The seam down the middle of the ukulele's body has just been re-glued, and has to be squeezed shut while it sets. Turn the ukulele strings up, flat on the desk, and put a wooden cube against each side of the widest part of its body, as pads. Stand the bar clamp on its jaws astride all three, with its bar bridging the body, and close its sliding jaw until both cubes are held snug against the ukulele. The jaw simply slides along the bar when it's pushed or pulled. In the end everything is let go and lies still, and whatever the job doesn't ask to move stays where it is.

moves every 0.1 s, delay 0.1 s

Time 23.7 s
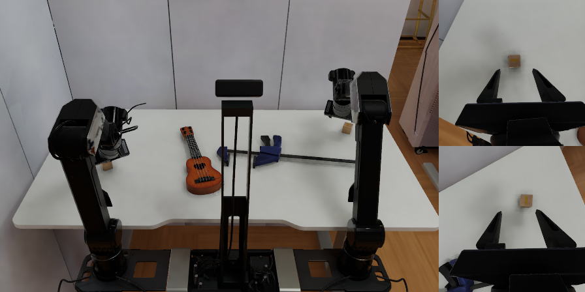C537 R606690541526577559592500460069 L413694487469577556588500548071

R509505497
R508504498
R508504497
R507504497500501500500
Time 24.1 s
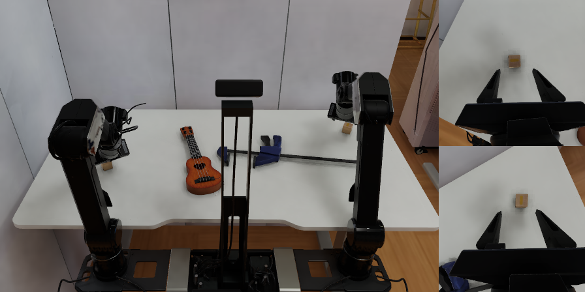C537 R608692539527577558591500459069 L413694487469577556588500548071

R506503498
R504502499
R503500500
hold
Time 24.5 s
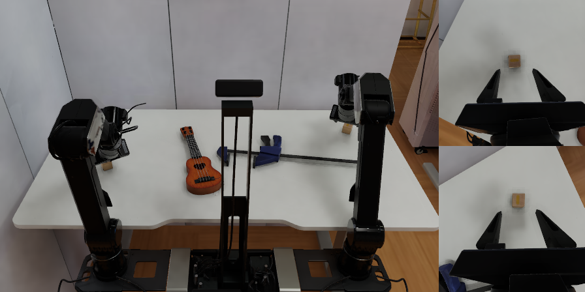C537 R610693539527577558591500458069 L413694487469577556588500548071

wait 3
R504507507500503500496 L494512508500499500494
R507514515500505500500 L489523516500498500494
R506515514500505500500 L489526513498498500500
R507520513 L492528509496499500500
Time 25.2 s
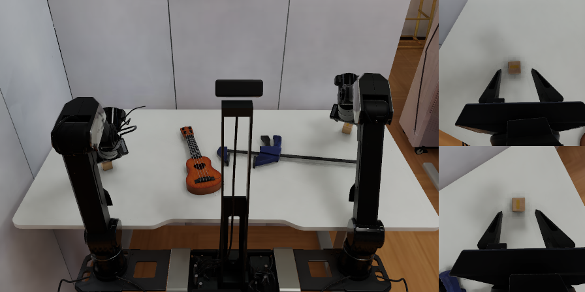C537 R611696542529577558589500455066 L411696491468575558587499549066

R508522514 L493526509497499499500
R507519513 L496519506
R505517507 L498513500497500500500
R502507504500500500460 L500506499498500500460
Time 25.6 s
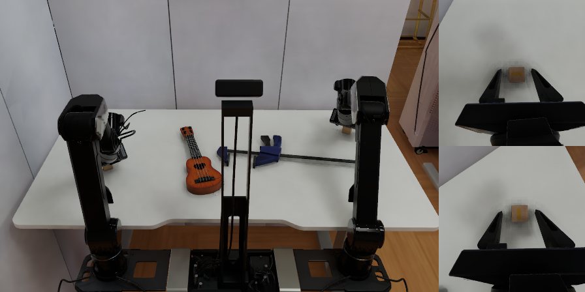C537 R614703546530577557588500453066 L409703494467576556586500550066

R501501503500500500460 L500502500499500500460
R501499502500500500460 L500501501500500500460
R500499501500500500466 L500501500500500500466
R500501500500500500471 L500501500500500500471
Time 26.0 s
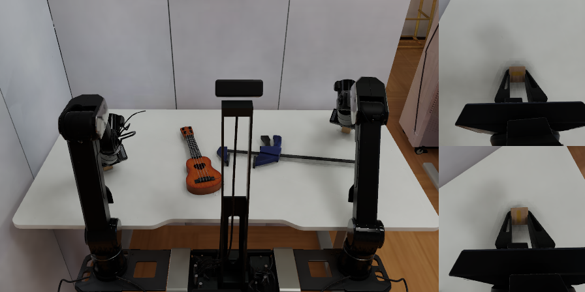C537 R614703548530576557588500453029 L409704494467576556586500550030

R500501500500500500471 L500501500500500500471
R500501500500500500471 L500501500500500500471
R496478497499499500490 L502483499
R492455495499498500490 L503464498
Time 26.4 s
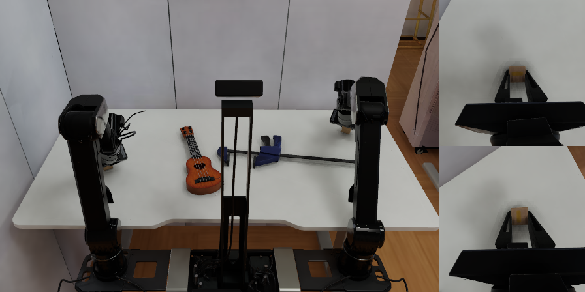C537 R614703547530577556588500453029 L409704494467577555586501550030

R480452497500492499490 L509457498500505500490
R469461500501486499490 L514456500503509500490
R471481497498487500490 L513469498502509500490
R470493495496486500490 L514479497500510500490
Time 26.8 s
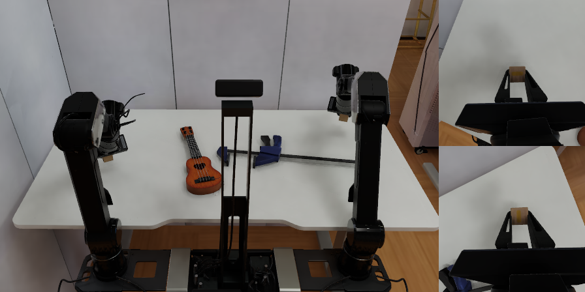C537 R607689545524578558593498464029 L412693492471579554590502544030

R465494496496484500490 L517486497499513500490
R474494497498489500490 L513491498500510499490
R472495497499488500490 L513493498500510499490
R468498495498484500490 L516496498498513500490
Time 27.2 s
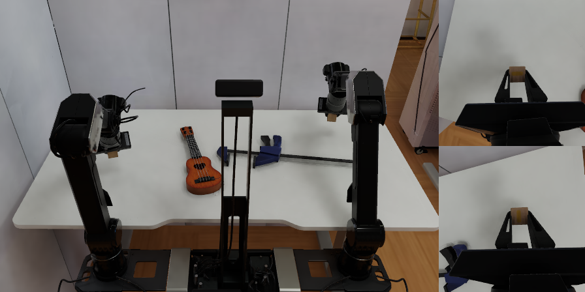C537 R596688544514581557598496482029 L417689491480581555595503531030

R475500495498488500490 L512496499499509500490
R474501494498488500490 L513497499499509500490
R468502492497484500490 L516499497499513500490
R475501494498488500490 L512499498500510500490
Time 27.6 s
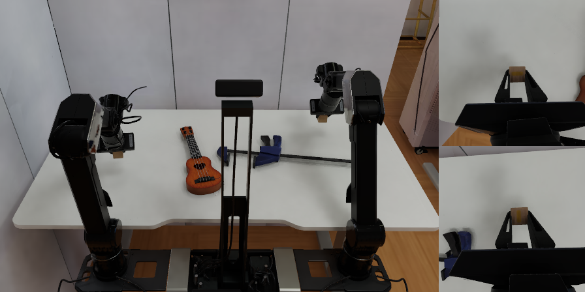C537 R586689542504583556600495500029 L422689490488583555599504516030

R474500492498487500490 L512499498499510500490
R469501490498484500490 L516500496498513500490
R476500492498489500490 L512500497499509499490
R474500491498488500490 L512499498500510499490
